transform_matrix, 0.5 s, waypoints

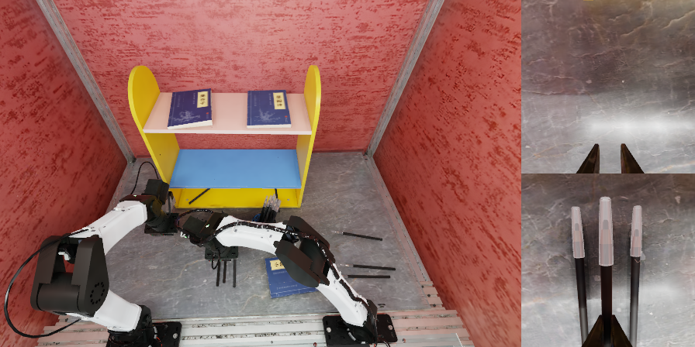R 230 89 41, 20 -2 -98, 0 -100 2, 7. L 309 283 75, 23 0 -97, 0 -100 0, 19. Camera -125 -22 855, 66 -2 -75, -3 -100 0
right matrix: 0.980 -0.003 0.200 0.230 0.001 -1.000 -0.017 0.089 0.200 0.017 -0.980 0.041; gripper: 0.007
left matrix: 0.973 -0.002 0.232 0.309 -0.002 -1.000 0.001 0.283 0.232 -0.001 -0.973 0.075; gripper: 0.019

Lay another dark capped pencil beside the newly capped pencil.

right matrix: 0.980 0.000 0.199 0.230 0.003 -1.000 -0.013 0.088 0.198 0.013 -0.980 0.021; gripper: 0.000
left matrix: 0.973 -0.002 0.231 0.309 -0.003 -1.000 0.001 0.283 0.231 -0.001 -0.973 0.074
